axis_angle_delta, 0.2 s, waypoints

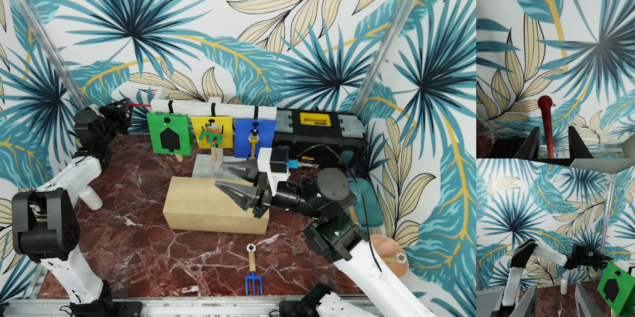R 169 -47 493, 21 95 21, 97 -22 4, 40. L 571 292 327, 97 -25 2, -2 -1 100, 31. Camera -108 -64 896, 62 -2 -78, 0 -100 2

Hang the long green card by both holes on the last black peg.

right position: 0.0 0.0 0.0; gripper: 4.0
left position: 0.0 -0.5 -0.4; rotation: -0.02 0.81 -0.58 1.4; gripper: 3.2
